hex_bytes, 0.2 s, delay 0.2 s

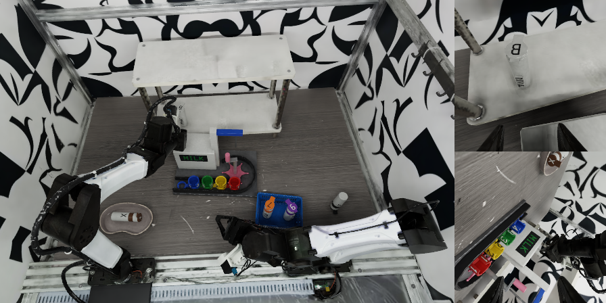R -21 775 245, -69 43 59, -59 -80 -11, 56. L -193 777 568, 13 55 82, 98 4 -19, 54. Camera 933, -2 85 53, 100 2 0

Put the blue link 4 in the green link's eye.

8008008008008008006AE7CF80689A7FD7D880B6EA
